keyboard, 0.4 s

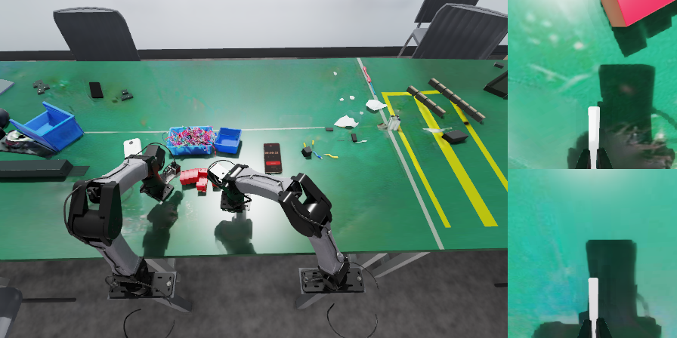R -63 954 411, -5 100 2, 100 5 -6, 5. L -338 953 460, 0 100 3, 87 1 -49, 6. Camera 989, 0 85 52, 100 0 0

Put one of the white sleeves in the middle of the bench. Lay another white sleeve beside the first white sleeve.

R> a6 f20 s1 k2 e5 l2 x3 L> q2 x3
